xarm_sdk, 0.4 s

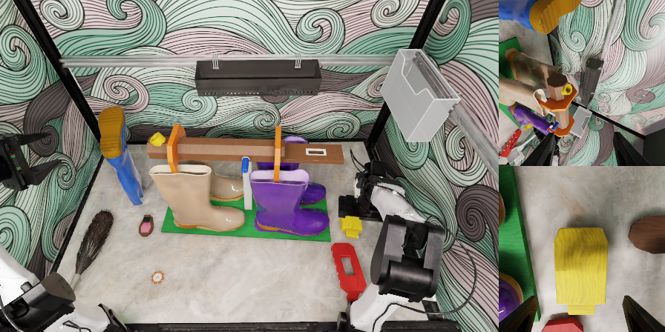R 345 -389 71, 25 -4 -97, -15 -99 0, 85. L 285 372 457, 82 -43 -37, 44 7 89, 57. Camera -127 -56 888, 64 1 -77, 0 -100 -1
right.set_servo_cartesian([344.8, -389.1, 71.3, 179.8, -14.8, -8.4])
right.set_gripper_position(772)
left.set_servo_cartesian([285.2, 372.5, 457.2, 112.6, 14.6, 68.4])
left.set_gripper_position(519)

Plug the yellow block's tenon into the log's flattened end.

right.set_servo_cartesian([355.4, -391.7, 37.7, 179.6, -14.4, -8.4])
right.set_gripper_position(782)
left.set_servo_cartesian([285.0, 372.4, 457.4, 112.6, 14.5, 68.4])
left.set_gripper_position(524)
